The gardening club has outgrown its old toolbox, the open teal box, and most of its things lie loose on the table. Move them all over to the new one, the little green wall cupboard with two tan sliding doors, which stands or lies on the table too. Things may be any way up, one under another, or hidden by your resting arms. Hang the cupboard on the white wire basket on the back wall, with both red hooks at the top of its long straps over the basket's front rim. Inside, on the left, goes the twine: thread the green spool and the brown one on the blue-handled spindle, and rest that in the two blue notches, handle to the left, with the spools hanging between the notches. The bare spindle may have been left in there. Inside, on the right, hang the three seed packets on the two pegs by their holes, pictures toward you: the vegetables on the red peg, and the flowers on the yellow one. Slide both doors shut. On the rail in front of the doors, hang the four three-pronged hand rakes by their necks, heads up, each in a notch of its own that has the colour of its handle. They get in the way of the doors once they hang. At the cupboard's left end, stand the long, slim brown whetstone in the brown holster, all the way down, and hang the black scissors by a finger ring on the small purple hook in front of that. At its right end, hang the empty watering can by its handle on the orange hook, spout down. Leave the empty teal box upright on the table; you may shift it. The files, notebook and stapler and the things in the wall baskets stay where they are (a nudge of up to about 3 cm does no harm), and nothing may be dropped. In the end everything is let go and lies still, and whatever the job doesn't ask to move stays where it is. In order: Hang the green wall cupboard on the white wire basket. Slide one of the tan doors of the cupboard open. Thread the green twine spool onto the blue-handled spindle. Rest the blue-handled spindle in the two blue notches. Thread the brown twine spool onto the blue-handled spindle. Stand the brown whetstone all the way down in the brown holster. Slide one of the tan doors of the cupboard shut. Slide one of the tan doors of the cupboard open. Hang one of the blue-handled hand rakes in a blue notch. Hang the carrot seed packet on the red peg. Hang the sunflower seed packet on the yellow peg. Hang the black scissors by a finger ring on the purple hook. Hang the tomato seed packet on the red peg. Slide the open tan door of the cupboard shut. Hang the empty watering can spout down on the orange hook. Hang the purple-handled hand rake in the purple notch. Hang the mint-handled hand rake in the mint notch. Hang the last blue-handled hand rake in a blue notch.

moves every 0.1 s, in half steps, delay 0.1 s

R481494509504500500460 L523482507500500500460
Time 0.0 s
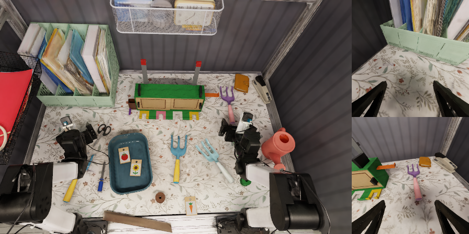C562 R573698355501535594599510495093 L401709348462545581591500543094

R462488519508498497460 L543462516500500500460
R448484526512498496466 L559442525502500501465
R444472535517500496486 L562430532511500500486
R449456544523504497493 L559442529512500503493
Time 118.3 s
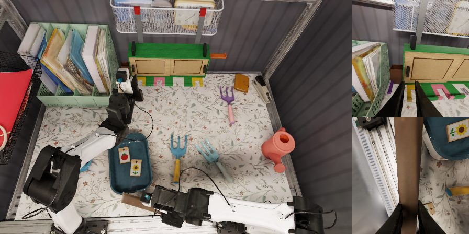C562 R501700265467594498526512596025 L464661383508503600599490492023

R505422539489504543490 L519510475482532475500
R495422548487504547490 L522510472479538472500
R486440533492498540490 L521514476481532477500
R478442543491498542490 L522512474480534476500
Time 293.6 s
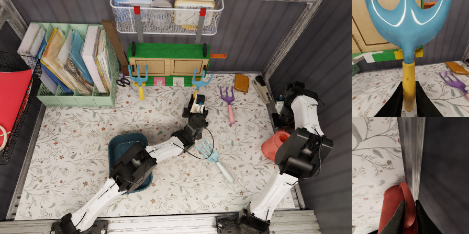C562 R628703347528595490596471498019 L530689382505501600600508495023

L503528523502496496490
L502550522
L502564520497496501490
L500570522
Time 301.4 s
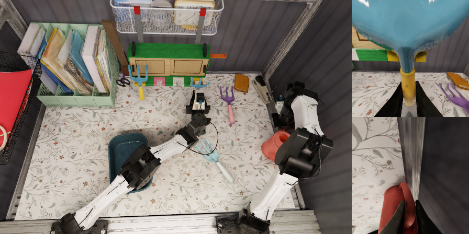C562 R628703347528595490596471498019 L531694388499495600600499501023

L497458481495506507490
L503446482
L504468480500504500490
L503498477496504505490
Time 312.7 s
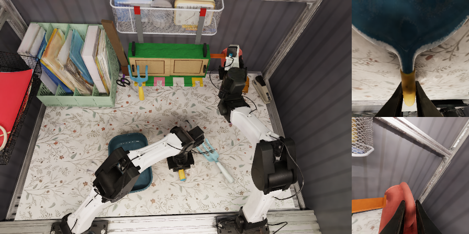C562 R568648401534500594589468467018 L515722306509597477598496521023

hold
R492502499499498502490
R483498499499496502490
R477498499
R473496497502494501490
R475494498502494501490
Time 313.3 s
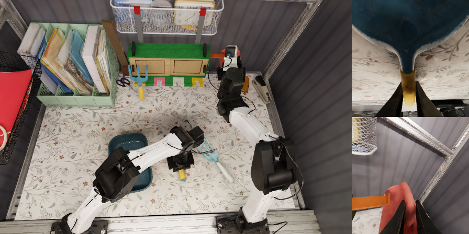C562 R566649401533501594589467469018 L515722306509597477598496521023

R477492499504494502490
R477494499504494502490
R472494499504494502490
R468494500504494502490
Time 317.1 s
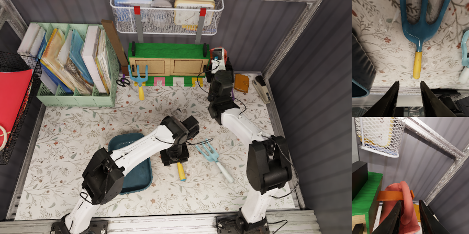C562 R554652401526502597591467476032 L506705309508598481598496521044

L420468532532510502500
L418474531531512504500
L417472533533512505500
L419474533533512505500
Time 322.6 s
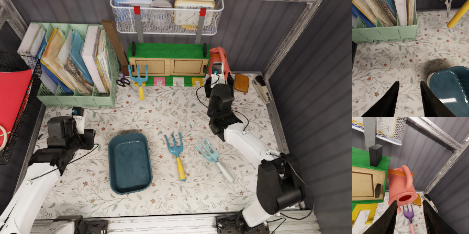C562 R554656384526513596592467480047 L422689334504577564600500494044

R540584462452496517500
R538592462447496517500
R537594459447496517500
R537590457447496517500
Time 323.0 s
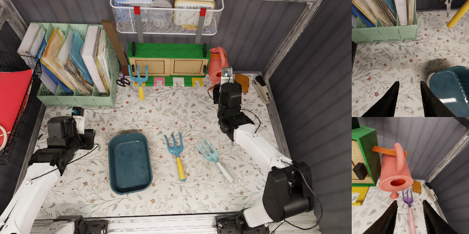C562 R561666380524535591595471486047 L422689334504577564600500494044

R537580457449496518500
R536572456451496519500
R532562459455496520500
R531558461455496520500
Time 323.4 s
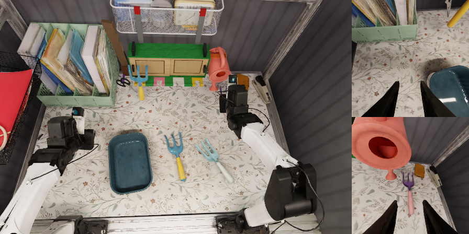C562 R567679375521556580597475493047 L422689334504577564600500494044

R531562461455496520500
R531570461453496519500
R530582460449496518500
R525586465445496518500
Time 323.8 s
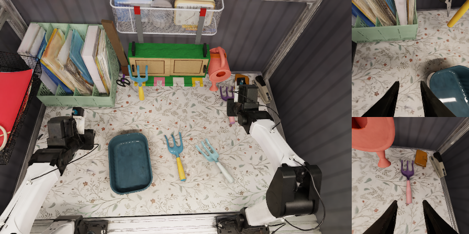C562 R575686370515573567599483497047 L422689334504577564600500494044

R523580471445494518500
R516570483447494517500
R511566489447494517500
R503560499449494518500
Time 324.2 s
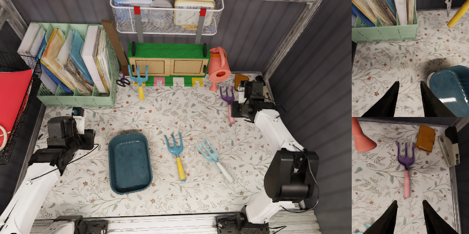C562 R580696369508587549600491499047 L422689334504577564600500494044

R499554502452494517500
R495546496457494515500
R496534483465496511500
R496530479468496508500
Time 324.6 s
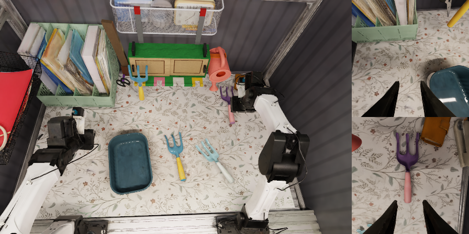C562 R580702374502594534600497501047 L422689334504577564600500494044

R497526481470496509500
R498528490473496508500
R500530489473498508500
R500532485473498508500
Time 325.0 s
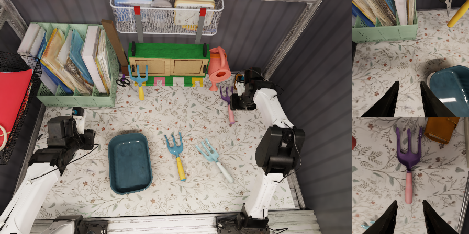C562 R580703376499596527600500502047 L422689334504577564600500494044

R500530485473498508500
R501526483475498507500
R500524480478498506500
R499520476481498505500
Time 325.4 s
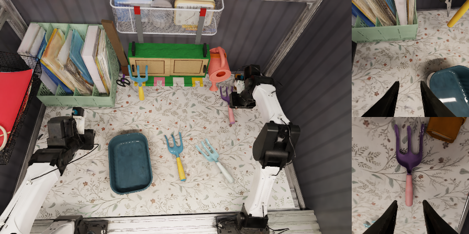C562 R580705378497598521600502502047 L422689334504577564600500494044

R499518476483498504500
R500518478485498505500
R500518480487498505500
R501518481488498504500
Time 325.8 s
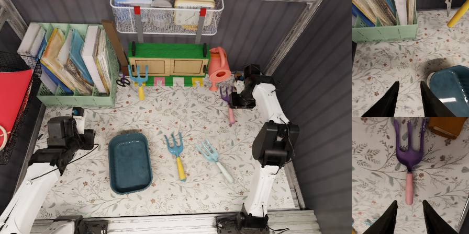C562 R580705377497598518600503502047 L422689334504577564600500494044

R501516483490498502500
R500510489493498501500
R498504495
hold
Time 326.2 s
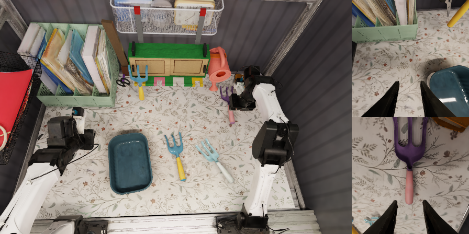C562 R580707375495599514600504503047 L422689334504577564600500494044

hold
hold
hold
R497522503496502500500
R493542501491502501500
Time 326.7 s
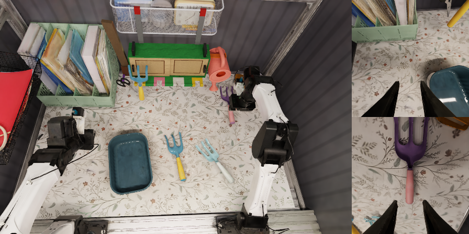C562 R580708375495599513600505503047 L422689334504577564600500494044

R491554501488502502500
R494542498489504500500
R494532500494504500500
R492520503496504500500
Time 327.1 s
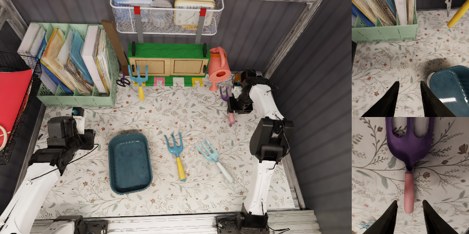C562 R580715375495600507600505503047 L422689334504577564600500494044

R492520503
R492522503
R492524499496502500500
R491522501
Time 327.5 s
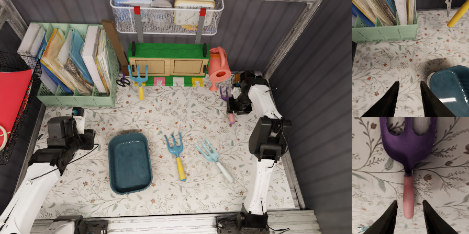C562 R580718375494600506600505502047 L422689334504577564600500494044

R491524501496502500500
R490522502
R492518503
R490510502
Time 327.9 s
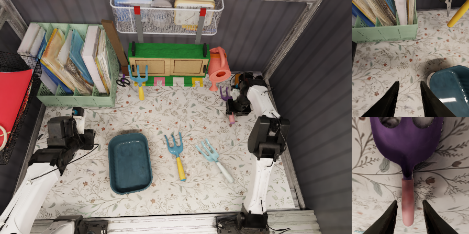C562 R580721375494600503600506502047 L422689334504577564600500494044

R490506502
R490504502
R491504501
R491504501
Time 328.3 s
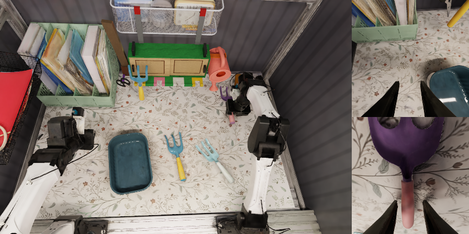C562 R580722375494600504600506501047 L422689334504577564600500494044

R491504501
R491504501
R494504500
R498506499
R501504498
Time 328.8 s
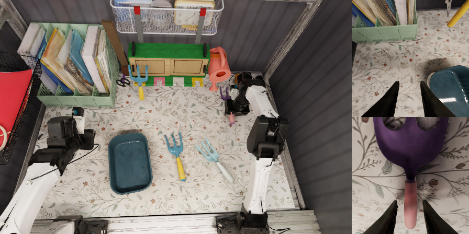C562 R578722375494600504600506501047 L422689334504577564600500494044

R502504496
R502504496
R502502496
R502502496
R502502496
R502502496
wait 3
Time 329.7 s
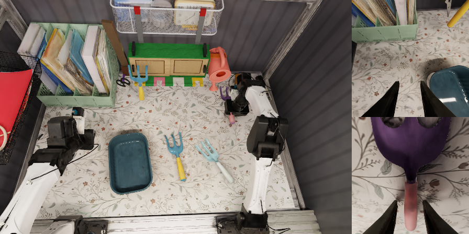C562 R578722375494600504600506501047 L422689334504577564600500494044

hold
R502498501500500500460
R502498501500500500460
R502498501500500500474
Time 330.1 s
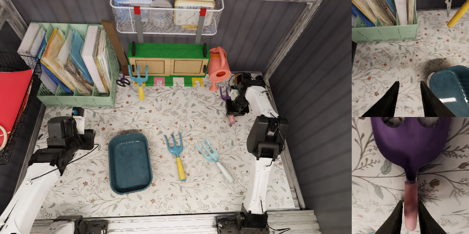C562 R578722375494600504600506501025 L422689334504577564600500494044

R500498500500500500478
R500498500500500500478
R502498501500500500478
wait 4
R503472499
R506446496
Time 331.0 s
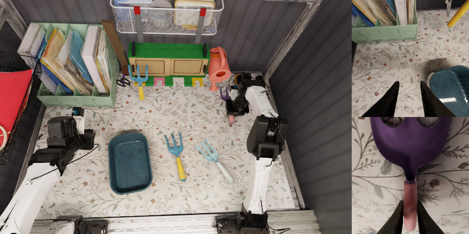C562 R578722375494600504600506501023 L422689334504577564600500494044

R512434486515500500490
R517432475530500500490
R522432462541500500490
R525414487559498499490
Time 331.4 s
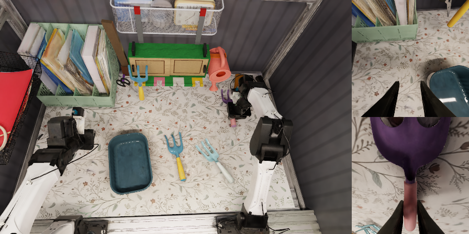C562 R579720367494600501600506500023 L422689334504577564600500494044

R526412511570496499490
R524422514571496497490
R521430511568496498490
R518432508568496498490
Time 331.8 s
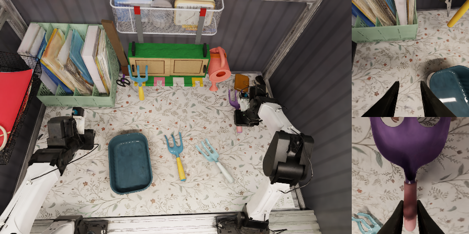C562 R583713359494597523600506500023 L422689334504577564600500494044

R512428512569496496490
R507424514571494497490
R493422521571494495490
R483422521571494495490
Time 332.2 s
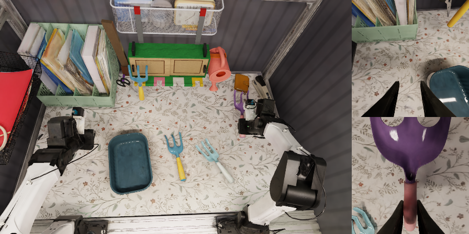C562 R585709353494590543600506502023 L422689334504577564600500494044

R463422526571496497490
R448420530571496497490
R426420538568496498490
R417422543565500499490
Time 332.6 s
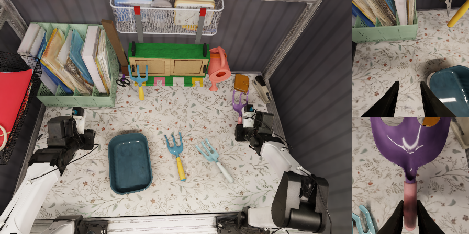C562 R579707350493578562600504506023 L422689334504577564600500494044

R427424545559504499490
R431424547556508500490
R433424546554512501490
R427426545551512502490
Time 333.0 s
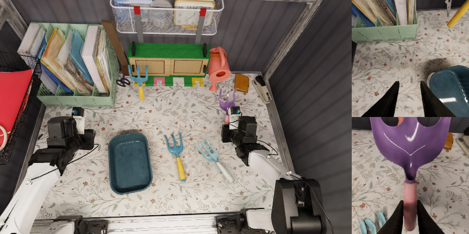C562 R564704352490567574599502512023 L422689334504577564600500494044

R454438537542512504490
R455446535539514505490
R450452531539514505490
R429452531542512504490
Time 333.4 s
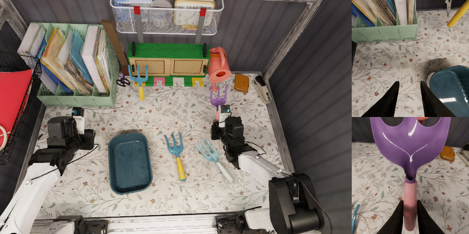C562 R553701356491557582599500511023 L422689334504577564600500494044

R446452525537510505490
R452446528538512507490
R448438530540514508490
R428438533542512509490
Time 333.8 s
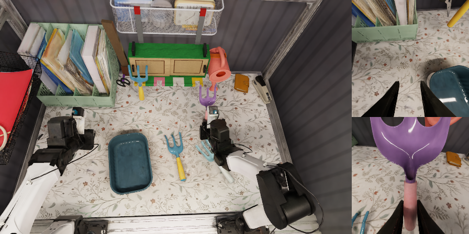C562 R542702357491550586599498512023 L422689334504577564600500494044

R442438530539510510490
R446426536542512513490
R442420536544514514490
R422422537546512515490
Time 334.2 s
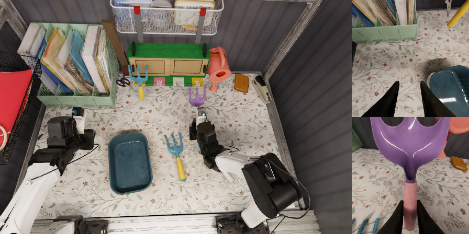C562 R532702359491544589599495512023 L422689334504577564600500494044

R438426528540510514490
R445428527540512514490
R443426528541512515490
R422426531544510514490
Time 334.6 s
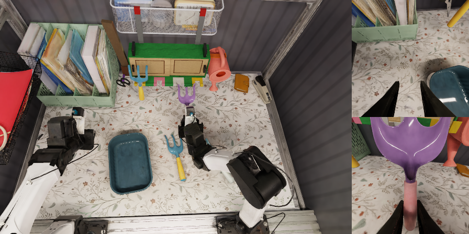C562 R522701361491536593599494512023 L422689334504577564600500494044

R440432520536508513490
R445430518536510513490
R444426520538510514490
R424430522541510515490
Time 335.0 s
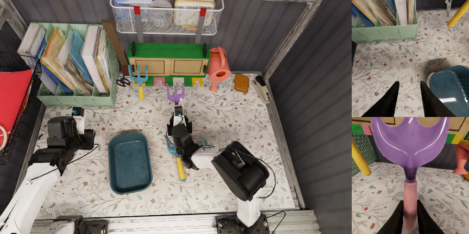C562 R509699365491525596599493511023 L422689334504577564600500494044

R443438513533508514490
R447438517533508514490
R455434525531510513490
R450436531533510514490
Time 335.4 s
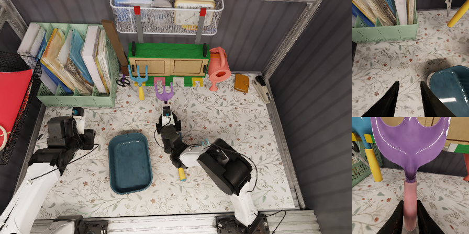C562 R498698368490515598599493511023 L422689334504577564600500494044

R457444519527506513490
R477448519523506512490
R494448524519506512490
R501448529518508514490
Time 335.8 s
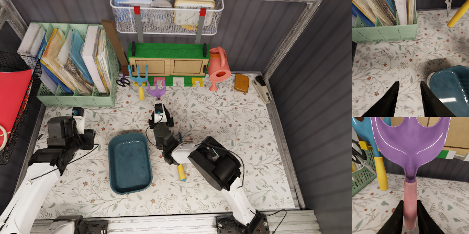C562 R491697372490508599599492510023 L422689334504577564600500494044

R506452526516508513490
R507458525512506512490
R510462524512506512490
R506464522511504511490
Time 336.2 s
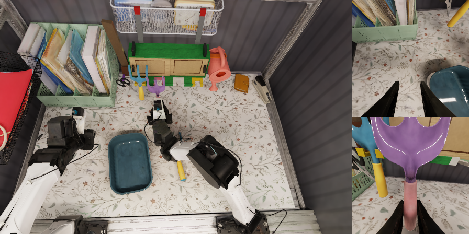C562 R490695375492506600599493509023 L422689334504577564600500494044

R504466521511502509490
R502468516510502508490
R502468512510502508490
R500466506510502508490
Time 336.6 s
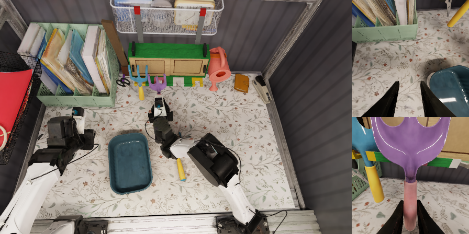C562 R491694378493505600600493507023 L422689334504577564600500494044

R500466504511502509490
R500468504511502509490
R501466503511502509490
R501468503511502511490
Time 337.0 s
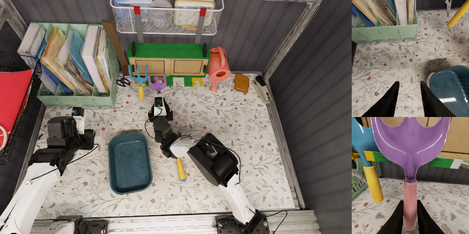C562 R491694379494505600600493507023 L422689334504577564600500494044

R502472501510500508490
R502478501506500507490
R500484500
R500492500
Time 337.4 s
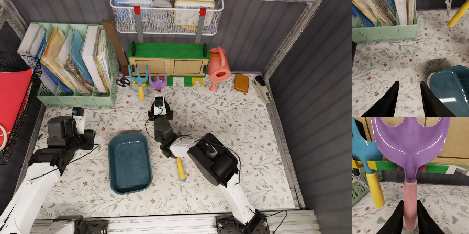C562 R491691379494501600600496507023 L422689334504577564600500494044

R500494500
R500494500
R500494500
R500494500
R500494500
R500494500
R500494500
R500494500
R500494500
R500494500
R500496500
R500494500
R500494500
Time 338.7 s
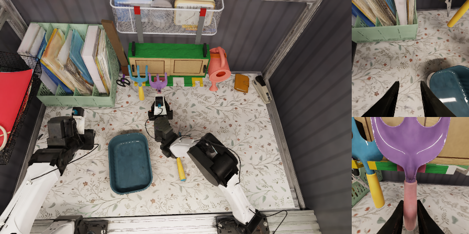C562 R491691379494501600600496507023 L422689334504577564600500494044

R500494500
R500494500
R500494500
hold
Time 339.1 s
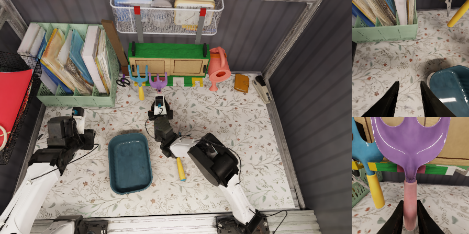C562 R491691379494501600600496507023 L422689334504577564600500494044

hold
hold
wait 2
R500500506502502501490
R500498515
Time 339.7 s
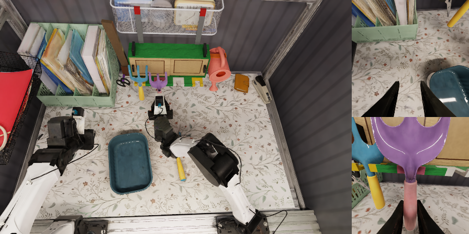C562 R491690379494501600600497507023 L422689334504577564600500494044

R499500519503502503490
R500512520
R501526518499502497490
R498536514497502497490
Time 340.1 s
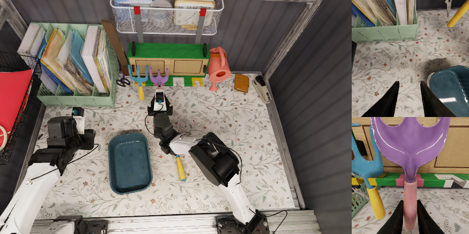C562 R491685382495496600600501505023 L422689334504577564600500494044

R496544514
R496554514496502494490
R498562516494502493490
R499564517494502493490
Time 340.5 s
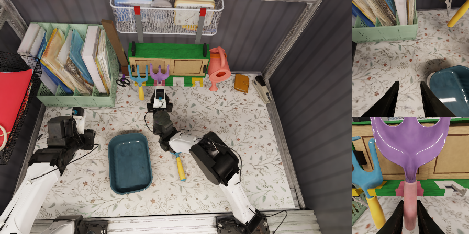C562 R490682383496494600600503505023 L422689334504577564600500494044

R499558519496502494490
R497554523497504497490
R498554525497504497490
R499556523495504496490
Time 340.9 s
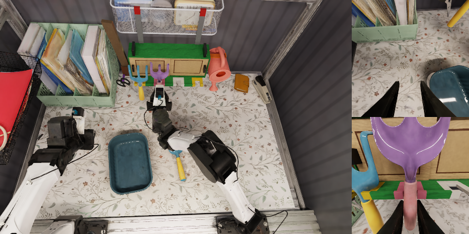C562 R490683387497493600600504503023 L422689334504577564600500494044

R499558517496502494490
R500564511494500493490
R501570509492500492490
R500574504490500492490
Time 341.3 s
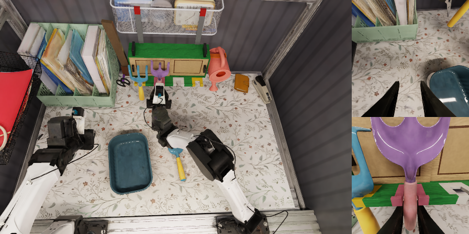C562 R490683389498492600600505502023 L422689334504577564600500494044

R500576504491500490490
R501570503490500492490
R501566503490500492490
R501560503492500492490
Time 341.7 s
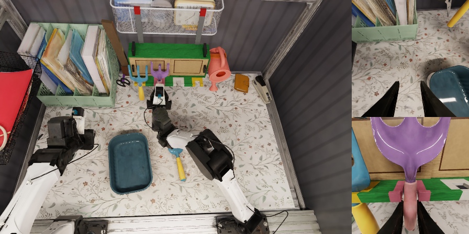C562 R490685389498493600600504502023 L422689334504577564600500494044

R501560503492500492490
R501560503492500492490
R499560502492500492490
R500552500494500493490
R500532500
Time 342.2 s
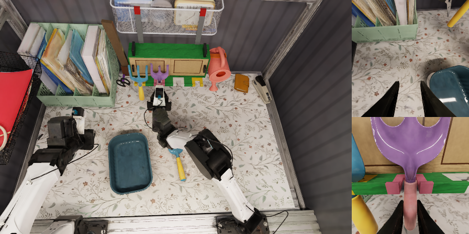C562 R490690390498495600600502502023 L422689334504577564600500494044

R501508498
R501494498
R501494498
R501494498
